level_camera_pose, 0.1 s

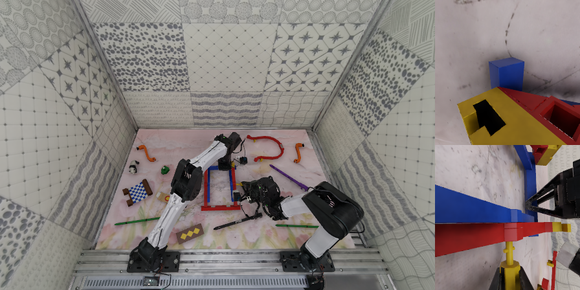R 136 846 441, -51 52 69, -2 -80 59, 18. L 39 857 554, 0 99 15, 2 15 -99, 26. Camera 881, 0 77 64, 100 0 0
R534711360449552569498420559018 L510714388500599515502515401026

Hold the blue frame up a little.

R533711360448551568498419559000 L510714389500599516502516401000
